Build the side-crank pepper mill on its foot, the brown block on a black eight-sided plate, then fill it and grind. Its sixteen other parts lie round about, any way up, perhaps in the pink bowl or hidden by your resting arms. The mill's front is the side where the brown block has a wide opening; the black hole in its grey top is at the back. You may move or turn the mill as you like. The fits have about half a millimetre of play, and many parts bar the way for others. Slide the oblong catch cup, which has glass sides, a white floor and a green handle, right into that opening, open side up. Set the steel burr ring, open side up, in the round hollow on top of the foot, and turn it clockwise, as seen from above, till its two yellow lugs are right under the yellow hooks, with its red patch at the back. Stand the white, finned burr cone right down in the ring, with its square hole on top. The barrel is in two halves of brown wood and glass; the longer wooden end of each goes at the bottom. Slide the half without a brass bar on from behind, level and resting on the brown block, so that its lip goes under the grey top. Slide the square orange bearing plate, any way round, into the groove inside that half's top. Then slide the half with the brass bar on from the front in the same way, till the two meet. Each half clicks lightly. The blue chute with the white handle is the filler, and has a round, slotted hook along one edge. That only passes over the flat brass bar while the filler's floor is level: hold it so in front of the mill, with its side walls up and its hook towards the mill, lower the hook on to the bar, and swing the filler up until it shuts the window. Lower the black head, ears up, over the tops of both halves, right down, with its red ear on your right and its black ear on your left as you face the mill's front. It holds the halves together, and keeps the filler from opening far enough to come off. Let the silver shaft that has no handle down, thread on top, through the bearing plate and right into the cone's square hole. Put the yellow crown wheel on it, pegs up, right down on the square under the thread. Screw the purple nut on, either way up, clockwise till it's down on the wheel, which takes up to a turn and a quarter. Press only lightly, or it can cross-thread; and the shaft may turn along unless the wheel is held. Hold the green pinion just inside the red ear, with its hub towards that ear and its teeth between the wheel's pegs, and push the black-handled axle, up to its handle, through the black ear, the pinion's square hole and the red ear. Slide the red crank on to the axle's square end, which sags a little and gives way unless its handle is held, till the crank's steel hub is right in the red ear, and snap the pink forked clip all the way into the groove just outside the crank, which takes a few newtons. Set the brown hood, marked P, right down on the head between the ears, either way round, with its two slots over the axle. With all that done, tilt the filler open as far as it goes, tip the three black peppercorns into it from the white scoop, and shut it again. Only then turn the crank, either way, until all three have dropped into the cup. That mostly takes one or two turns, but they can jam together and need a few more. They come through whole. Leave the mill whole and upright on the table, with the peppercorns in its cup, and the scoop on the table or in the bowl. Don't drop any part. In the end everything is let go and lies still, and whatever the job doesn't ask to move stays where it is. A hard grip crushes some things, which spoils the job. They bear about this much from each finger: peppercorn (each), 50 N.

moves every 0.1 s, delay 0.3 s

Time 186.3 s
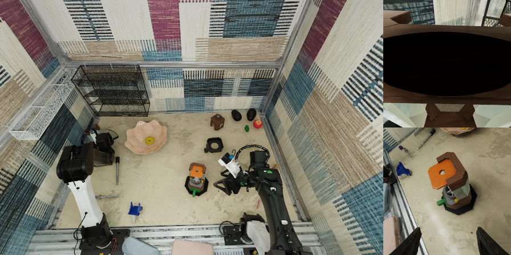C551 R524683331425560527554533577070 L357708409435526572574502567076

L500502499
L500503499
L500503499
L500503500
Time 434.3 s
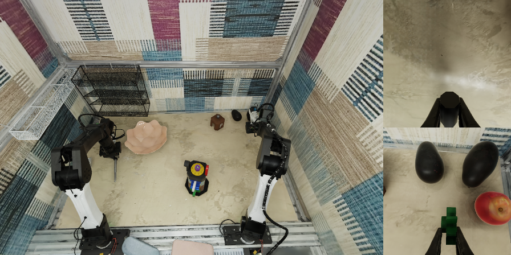C551 R585708429494570571600500509018 L391713378497600504598502522020

R500504499
R499504500
R499504500
R500504500
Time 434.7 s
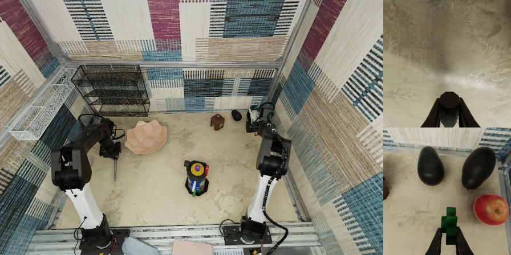C551 R585706429493570571600500510018 L391713378497600504598502522020

R501504500
R500504500
R500503500
R494504494498495498490
R489504487496491495490
R477504474492480490490
R467504461489472486490
R457499453488464483490
R451497449488459481490
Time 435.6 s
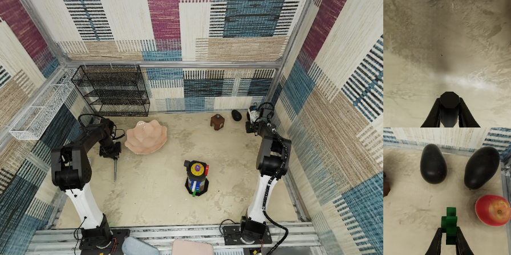C551 R584708427491571570599497515018 L391713378497600504598502522020

R449499444486455480490
R448504439484453479490
R449507435482452478490
R451509432481453477490
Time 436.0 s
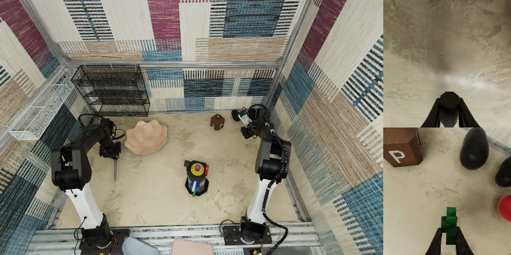C551 R573707416483580558587485547018 L391713378497600504598502522020

R456508432481454476490
R461508432481456476490
R465507434482458476490
R468506434482459476490
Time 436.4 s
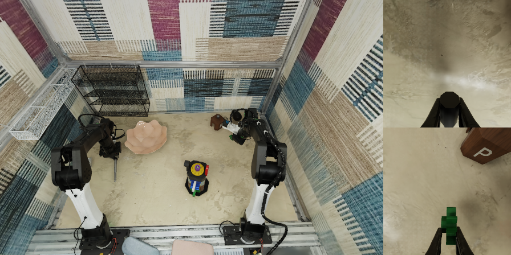C551 R553706399477591534546479586018 L391713378497600504598502522020

R472506437483462477490
R476506440484464478490
R488511451486473482490
R498516461489482485490
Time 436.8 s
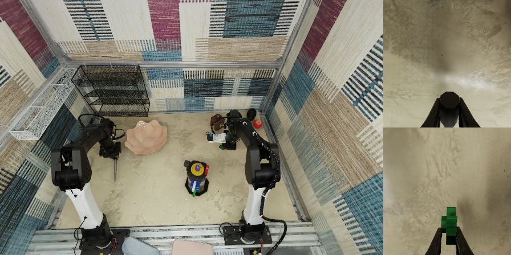C551 R541707386485597517506484599018 L391713378497600504598502522020

R507518473492491490490
R509519481494495492490
R508515488496498495490
R506514492497499496490
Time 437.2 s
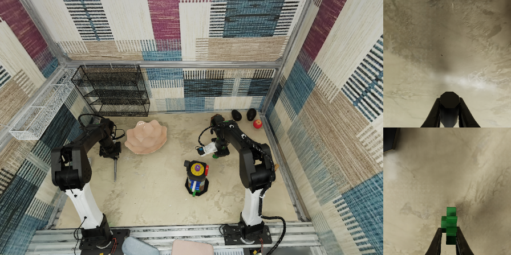C551 R533710375495600505477494597018 L391713378497600504598502522020

R506512491497499496490
R506512491496499496490
R506510490495499496490
R506509490495499496490
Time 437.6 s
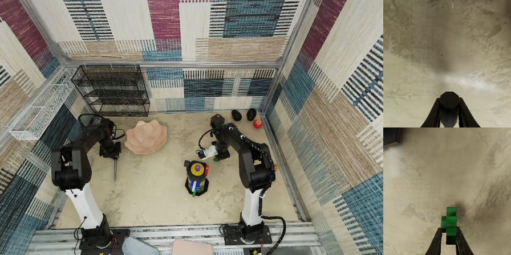C551 R534713374497600504475496597018 L391713378497600504598502522020

R506509489495500496490
R506509489495500496490
R506509488495500496490
R506509488494500496490
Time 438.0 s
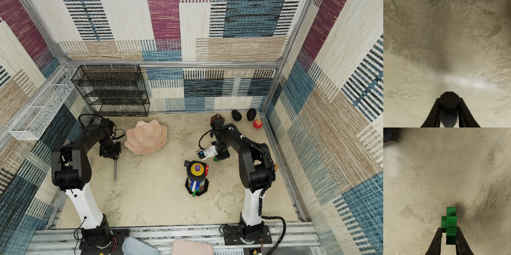C551 R534713374497600505474495597018 L391713378497600504598502522020

R505508489495500496490
R504506491496500497490
R502504492496500498490
R501502494
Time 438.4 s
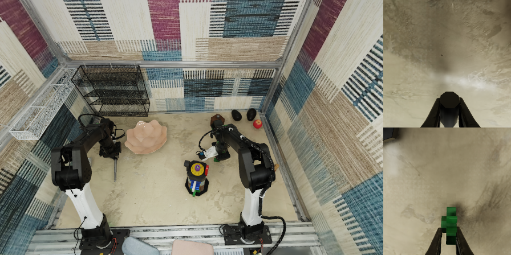C551 R535714374499600504474496597018 L391713378497600504598502522020

R500501496
R500501496
R500501496
R500501497
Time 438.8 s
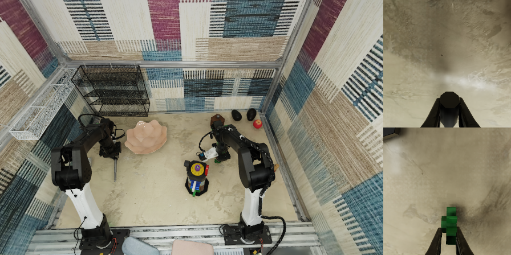C551 R535715373500600502474498597018 L391713378497600504598502522020

R500501498
hold
hold
hold
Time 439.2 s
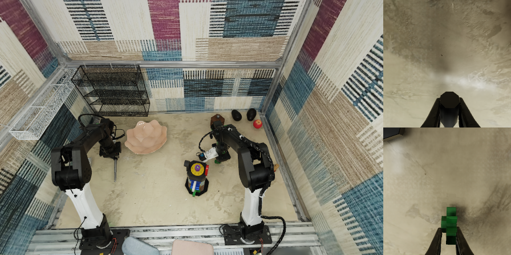C551 R535715372501600501474500597018 L391713378497600504598502522020

hold
R500501499500500500514
R500501499500500500513
R500497499500500500511
R499491503
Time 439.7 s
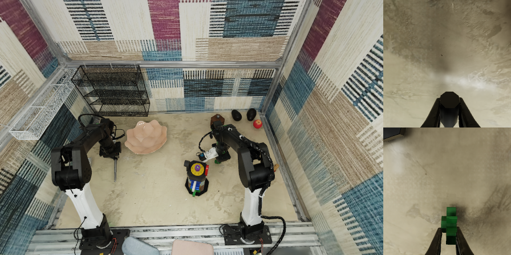C551 R535715372501600500474500597018 L391713378497600504598502522020

R498481505503500501500
R498472507504500501500
R497466509505500502500
R497464509506500502500
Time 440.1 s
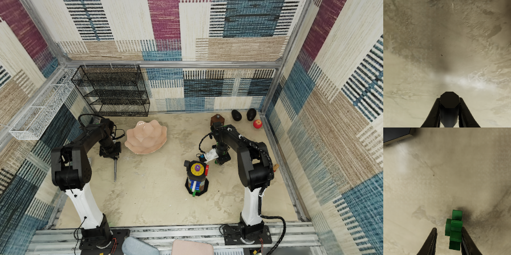C551 R536716369502600495474505596030 L391713378497600504598502522020

R498471506506500502500
R498477506506500502500
R498481506506500502500
R497481508507500502500
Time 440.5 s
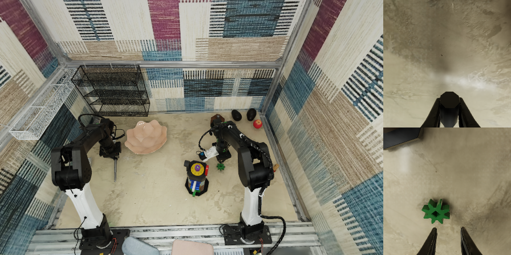C551 R536711370502600494474506596030 L391713378497600504598502522020

R497481510508500502500
R497482511508500503500
R497484510508500502500
R498489508506500502500
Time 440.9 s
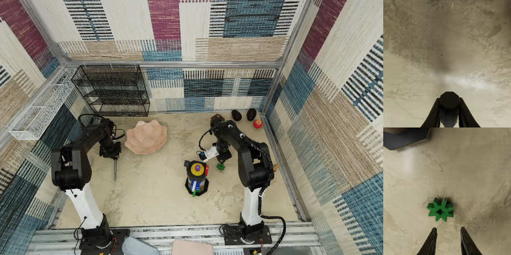C551 R536710369503600493474508596030 L391713378497600504598502522020

R499496505503500501500
R499500505
R499502504
R499502503
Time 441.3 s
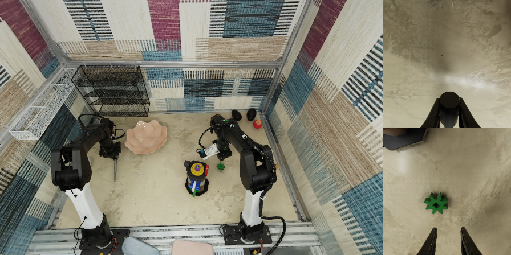C551 R536706370501600498474502596030 L391713378497600504598502522020

R500503501
R500503500
R500503500
R500503499
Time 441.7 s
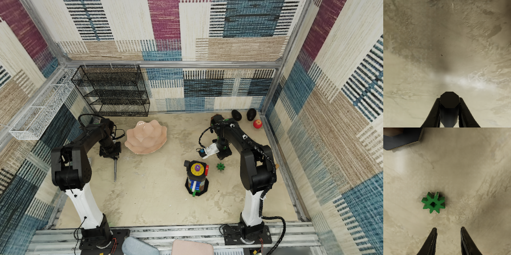C551 R535705371501600500474500596030 L391713378497600504598502522020

R500503499
R500503499
R500503499
R500503499
R500502499
R500502499
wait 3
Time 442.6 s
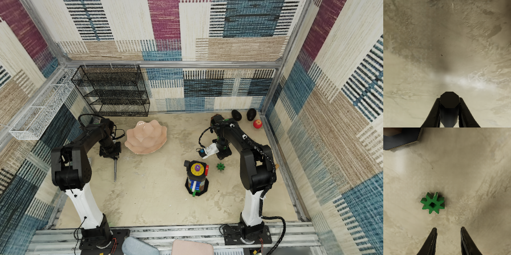C551 R535706372501600500474500596030 L391713378497600504598502522020

R501500499500505501512
R502500500501509502512
R502500499502521504526
R502500498503532506520
R501498497504542508510
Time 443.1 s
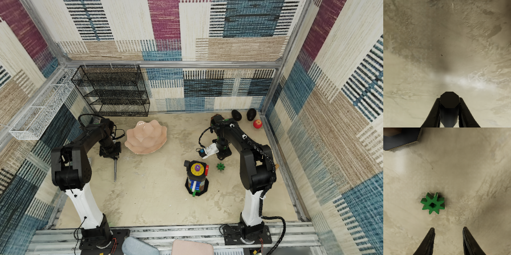C551 R535706372501600500476500597041 L391713378497600504598502522020

R502492500507547509500
R501488502509552509500
R500487503510555510500
R499489504509554510500
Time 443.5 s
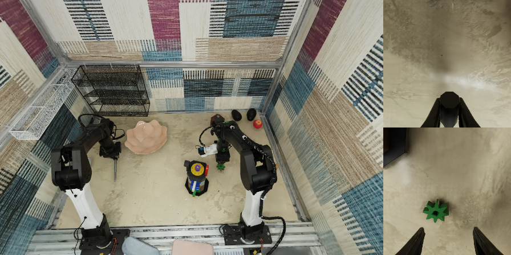C551 R535708370498600500501500600061 L391713378497600504598502522020

R498490504509553510500
R499490505509551510500
R500490505509550510500
R501493506509546509500
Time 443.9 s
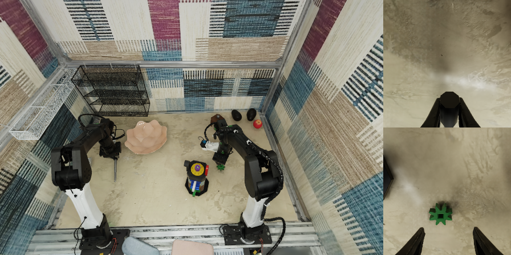C551 R534707369494599509554495584061 L391713378497600504598502522020

R501495507509542508500
R501501507508535507500
R500505507508530507500
R500504508508522505500
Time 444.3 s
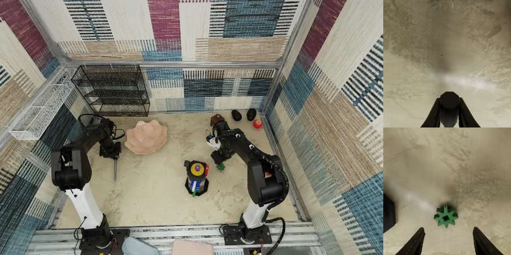C551 R534707368493599515582498557061 L391713378497600504598502522020

R500500509508516504500
R500494510509510502500
R500491510508507501500
R501490508507504500500
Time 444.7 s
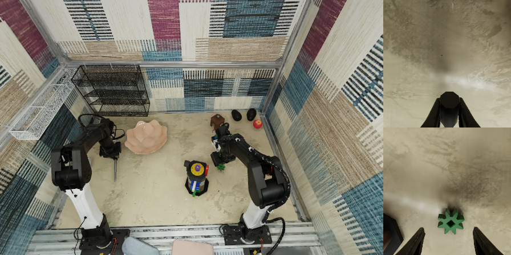C551 R534712367492598517594502533061 L391713378497600504598502522020

R501490507507503500500
R501490507506502499500
R502490506506502499500
R502492505505502499500
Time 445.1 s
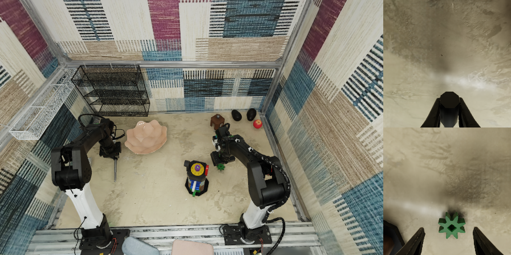C551 R534713368492598520596503527061 L391713378497600504598502522020

R501495503504501500500
hold
hold
hold
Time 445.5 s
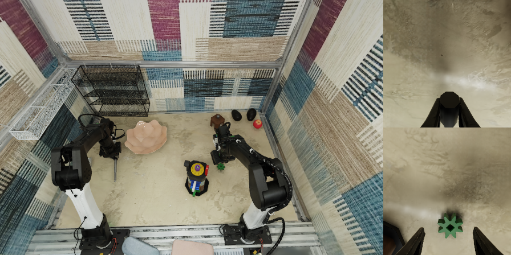C551 R534710370492596525597501526061 L391713378497600504598502522020

hold
hold
hold
R496496506504497501500
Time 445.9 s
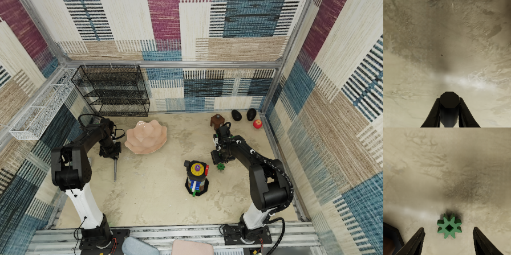C551 R534710370492596526597501526061 L391713378497600504598502522020

R491491513508494502500
R480478528518488506500
R470466541528482509500
R463457552536477511500
R457452558540474512500
R456449562542473513500
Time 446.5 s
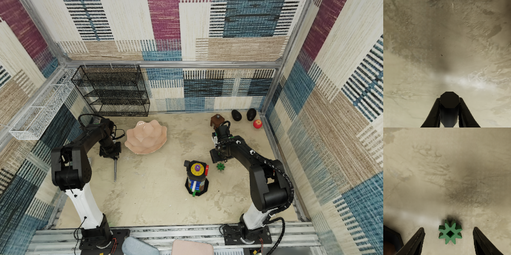C551 R532708374489594534595500530061 L391713378497600504598502522020

R455446564544472513500
R463455552540476512500
R472468539535480511500
R491490509524491509500
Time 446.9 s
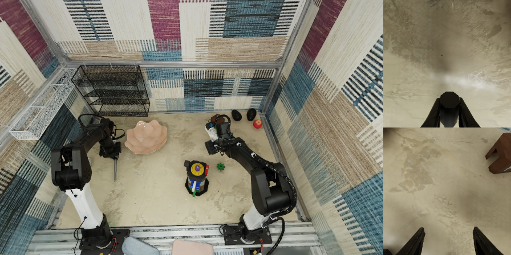C551 R520694392467571563586495551061 L391713378497600504598502522020

R508505489516500508500
R523517471509507507500
R530512465507512508500
R535508466508516509500
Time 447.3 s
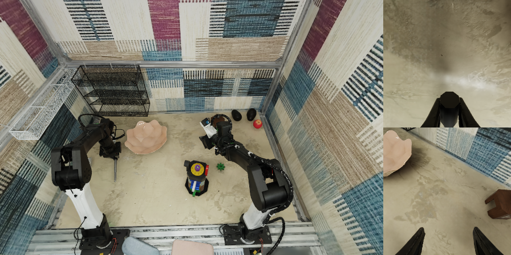C551 R515694396454553571580489559061 L391713378497600504598502522020

R536511466507518509500
R536515468505518509500
R535516470504518508500
R528511480505515507500
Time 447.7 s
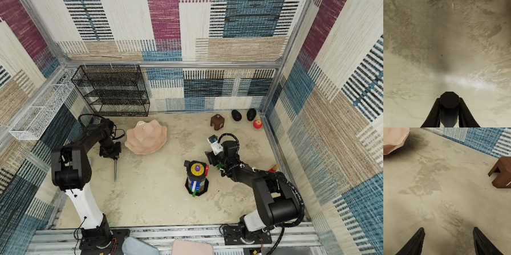C551 R523704381459552575585493551061 L391713378497600504598502522020

R522509488506512506500
R513502501507508505500
R508499507507506504500
R504494510507504503500
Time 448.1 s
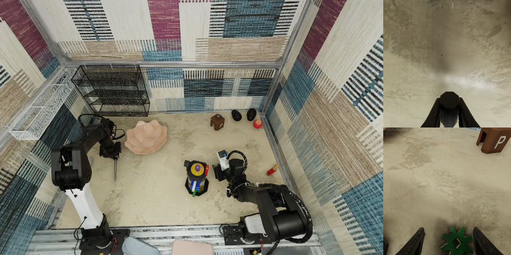C551 R532714367468552579593499538061 L391713378497600504598502522020

R503491509506503502500
R503491508505502501500
R503493507504501501500
R502494506503501501500
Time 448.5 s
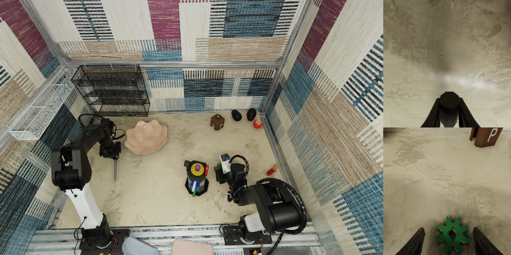C551 R534716366471550582594500533061 L391713378497600504598502522020

R502495505503501501500
R502496504
R502498503
R501499502
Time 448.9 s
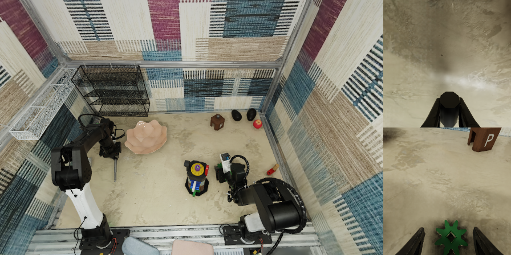C551 R534715367472548583595500532061 L391713378497600504598502522020

hold
hold
hold
hold
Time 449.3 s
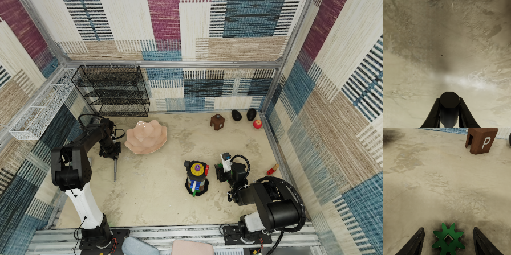C551 R535714368472546584595500531061 L391713378497600504598502522020

R500504501
R500509501
R500513501
R500514501
R500509500
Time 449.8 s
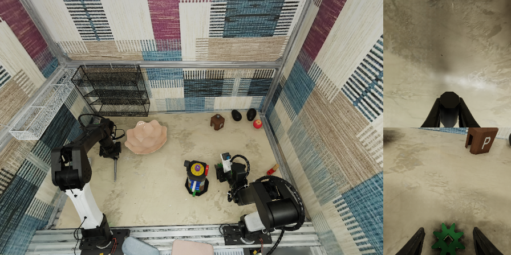C551 R535716368472547584595500531061 L391713378497600504598502522020

R500505500
R500498501503500500500
R500498500
hold
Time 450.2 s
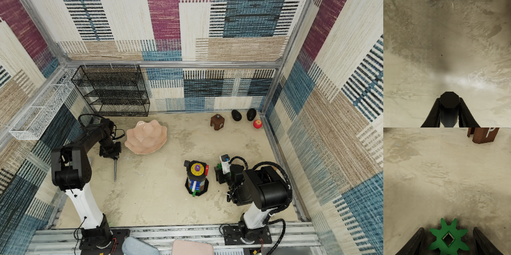C551 R535721368472548583595500531061 L391713378497600503598502522020

hold
R500501497
R500502497
R500502497
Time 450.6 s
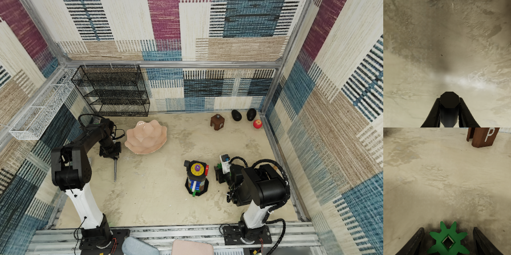C551 R535720369472546584595500531061 L391713378497600503598502522020

R500501498
hold
hold
hold
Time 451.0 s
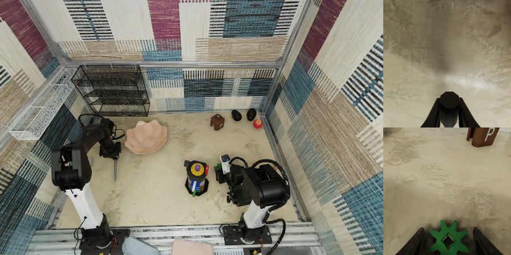C551 R535720368472547584595500531061 L391713378497600503598502522020

R500500500500500500471
R500500500500500500471
R500497500500500500485
R500495500500500500491
R500486500500500500491
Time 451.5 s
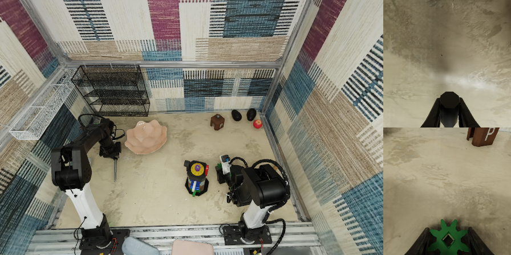C551 R535721368472547584595500531042 L391713378497600503598502522020

R500479499500500500491
R500479499
R500484499497500499490
R500497499494500499490
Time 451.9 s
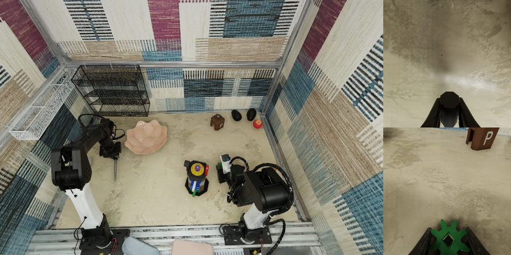C551 R535717368472545585595500531042 L391713378497600503598502522020

R500505499494500499490
R500507500495500499490
R500504501497500499490
R500502502
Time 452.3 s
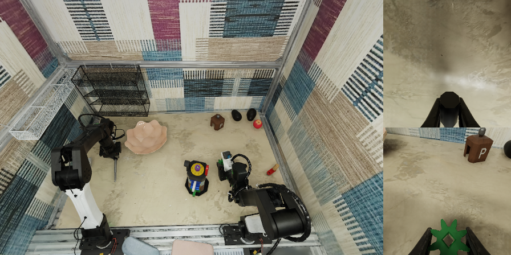C551 R535710368472543586595499531042 L391713378497600503598502522020

R500500503
R499499503
R499499503
hold
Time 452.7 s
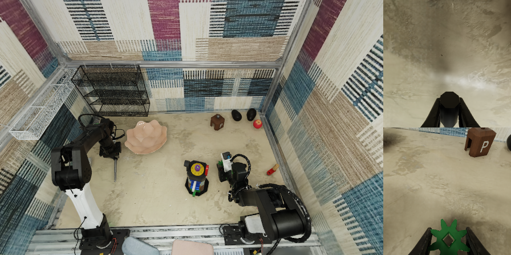C551 R535712367472546584595500531042 L391713378497600503598502522020

hold
hold
hold
hold
